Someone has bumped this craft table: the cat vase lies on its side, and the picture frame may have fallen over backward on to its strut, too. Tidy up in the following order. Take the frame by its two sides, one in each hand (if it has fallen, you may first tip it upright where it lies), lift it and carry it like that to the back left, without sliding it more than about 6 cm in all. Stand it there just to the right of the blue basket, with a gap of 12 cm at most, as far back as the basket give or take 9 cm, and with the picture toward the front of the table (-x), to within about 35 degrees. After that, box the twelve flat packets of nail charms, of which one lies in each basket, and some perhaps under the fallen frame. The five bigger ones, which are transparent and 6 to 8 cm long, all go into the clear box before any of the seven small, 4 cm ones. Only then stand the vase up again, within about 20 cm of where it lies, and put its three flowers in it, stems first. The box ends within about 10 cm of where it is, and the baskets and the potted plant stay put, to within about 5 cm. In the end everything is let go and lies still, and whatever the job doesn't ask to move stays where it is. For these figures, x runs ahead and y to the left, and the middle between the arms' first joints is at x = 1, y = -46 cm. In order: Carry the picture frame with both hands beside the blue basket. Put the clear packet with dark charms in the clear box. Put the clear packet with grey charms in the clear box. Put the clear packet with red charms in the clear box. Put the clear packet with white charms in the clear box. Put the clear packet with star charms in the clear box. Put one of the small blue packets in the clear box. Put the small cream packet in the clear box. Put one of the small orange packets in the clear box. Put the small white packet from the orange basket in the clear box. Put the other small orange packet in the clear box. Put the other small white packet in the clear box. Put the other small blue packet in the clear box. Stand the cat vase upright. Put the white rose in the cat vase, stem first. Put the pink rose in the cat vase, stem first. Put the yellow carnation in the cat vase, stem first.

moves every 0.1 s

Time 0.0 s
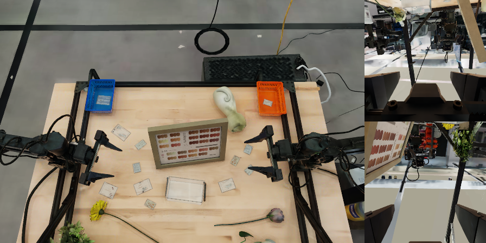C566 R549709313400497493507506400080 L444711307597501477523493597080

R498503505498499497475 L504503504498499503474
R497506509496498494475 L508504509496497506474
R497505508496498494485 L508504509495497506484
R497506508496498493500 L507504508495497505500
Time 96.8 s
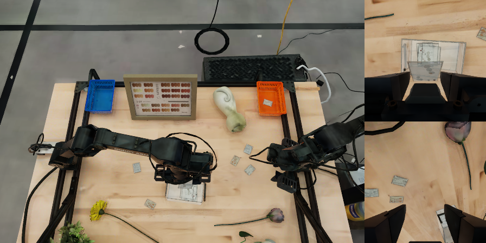C566 R574724301469594485469475408049 L501732294515598485402517508046

L511505491498504498490
L511505491497504498490
L508503493498503498490
L504507497
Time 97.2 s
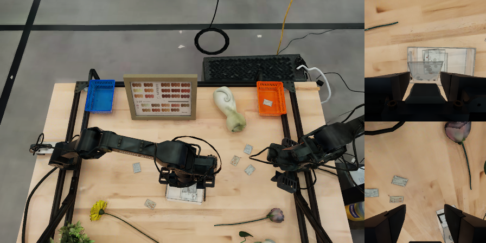C566 R574724301469594485469475408049 L504734291517597481402519511046

L502509499
L502511499
L501509499499501499490
L501509500
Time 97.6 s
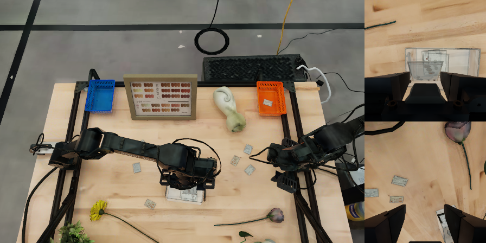C566 R574724301469594485469475408049 L504738291517597480403520512046

L501508500
L501505500
L501504500
L500504500
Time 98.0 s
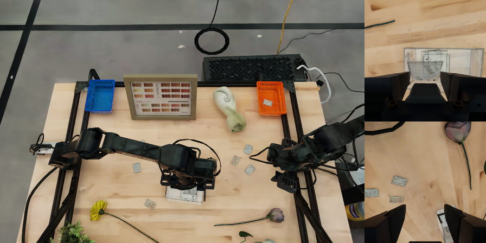C566 R574724301469594485469475408049 L505741291517596480403520512046

L500504500
L500505500
L501503500
L500504500
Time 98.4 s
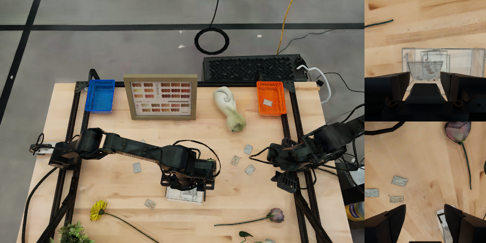C566 R574724301469594485469475408049 L505743291517596480403520512046

L500504500
L500505500
L501504500
L501504500
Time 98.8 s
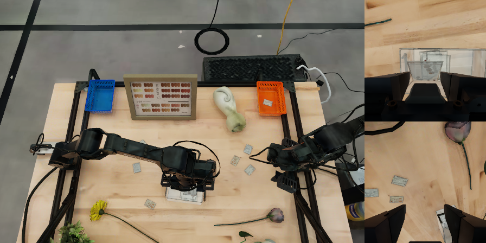C566 R574724301469594485469475408049 L505745291517596480403520512046

L500505501
L500505501
L500503500
L500502500
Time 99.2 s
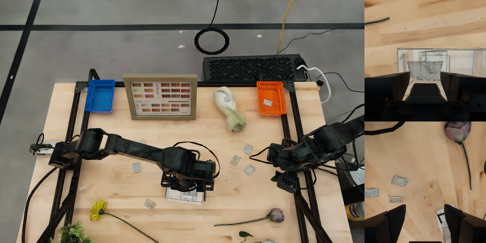C566 R574724301469594485469475408049 L505747291517596480403520512046

hold
hold
hold
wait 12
L497485500500500501514
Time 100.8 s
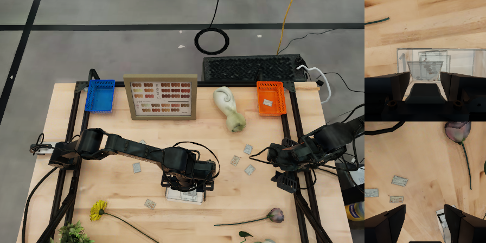C566 R574724301469594485469475408049 L505746291518596480403520512046

L495469502500499501507
L492474504499498501505
L488489506
L487499507500498501500
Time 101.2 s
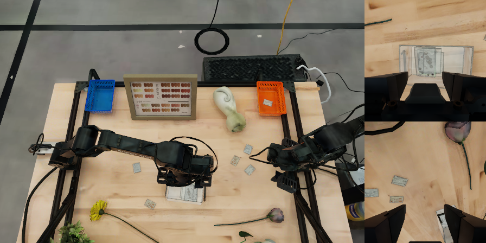C566 R574724301469594485469475408049 L501738293516597480402519511053

L486497505500498501500
L488497505499498501500
L488499505499498502500
L487499506499498502500
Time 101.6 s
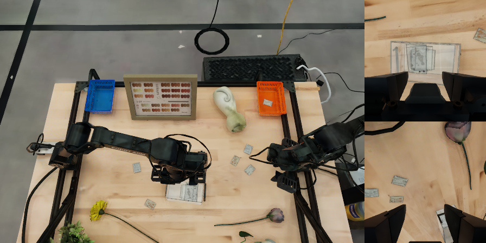C566 R574724301469594485469475408049 L496737295515597480402517508053

L486500506499497501500
L486499505
L488500506500498501500
L488499506500498502500
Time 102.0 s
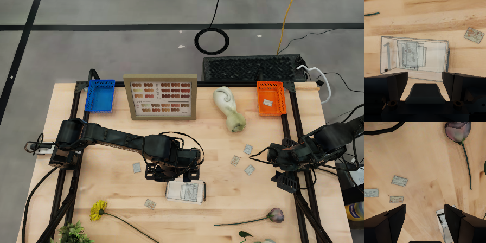C566 R574724301469594485469475408049 L491737297514597480401515505053

L487500506499498502500
L486500506499498501500
L486500506499497501500
L487499505
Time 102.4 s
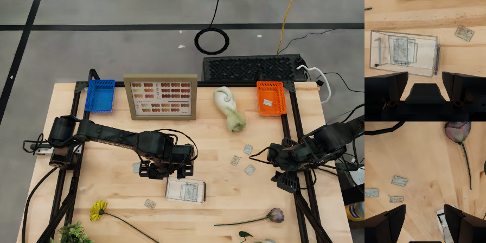C566 R574724301469594485469475408049 L486737299513597479401514501053

L487500505499498501500
L487500505499498502500
L486501506499497502500
L486500506
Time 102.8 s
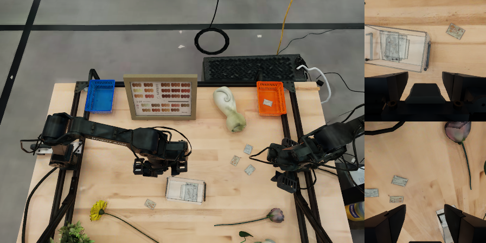C566 R574724301469594485469475408049 L481737301512597478401512499053

L487501506500498501500
L488501505500498501500
L487503506499497502500
L487503506499497502500
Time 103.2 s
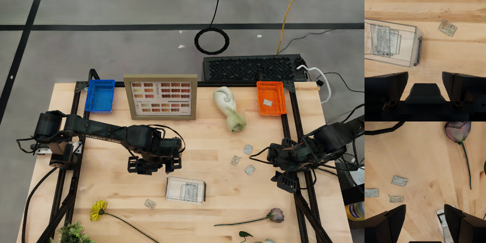C566 R574724301469594485469475408049 L475737304510597478401510495053

L486503506
L488503505499498501500
L488504505499498501500
L488505506499497501500
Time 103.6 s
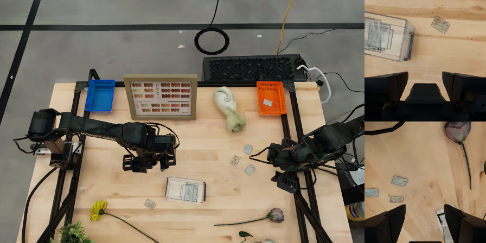C566 R574724301469594485469475408049 L470739306510597477401508492053

L487506505500497502500
L487506506499497502500
L489505506
L489507505499498501500
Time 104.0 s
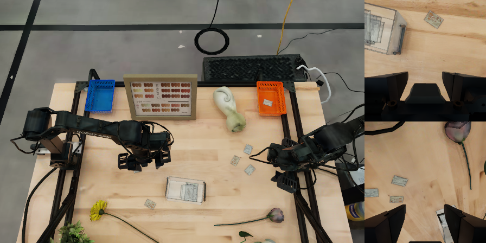C566 R574724301469594485469475408049 L466741309508597477401506488053

L490508504500498501500
L489509504500498502500
L489509505499498502500
L490508504499498501500
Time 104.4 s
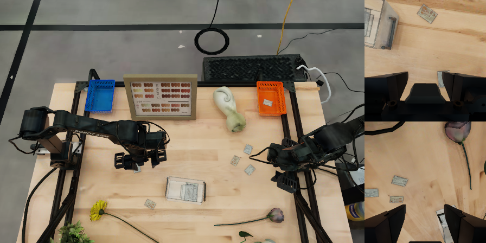C566 R574724301469594485469475408049 L461745311507597476401503485053

L490508504499498501500
L490509504499497501500
L490511505499497502500
L490511504
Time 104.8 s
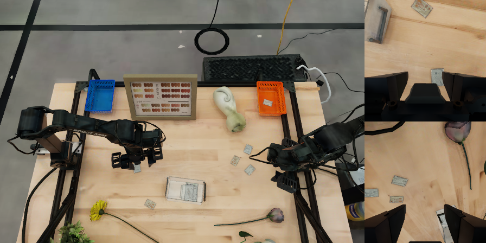C566 R574724301469594485469475408049 L457748312506597476402501482053

L491509504500498501500
L491509504
L493509503499498501500
L493509503
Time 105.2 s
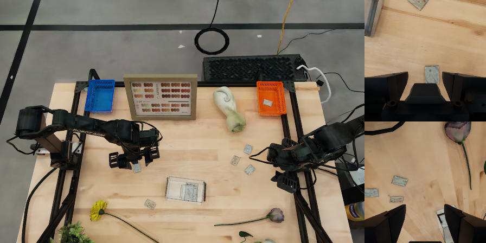C566 R574724301469594485469475408049 L454752314505597475402500480053

L493508503499498501500
L494508502
L495507502
L495506502500499501500
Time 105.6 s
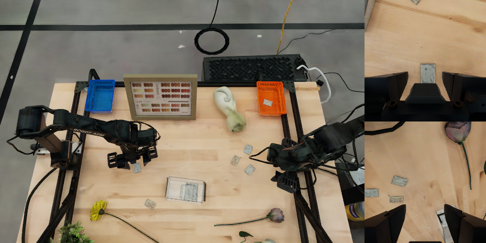C566 R574724301469594485469475408049 L452755315505597475402499478053

L497503501
L499503500
L499505500
L499506500
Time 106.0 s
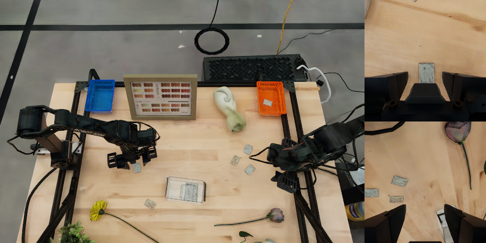C566 R574724301469594485469475408049 L451756315504597475403499478053

L499506501
L499506501
L499505500
L499505500
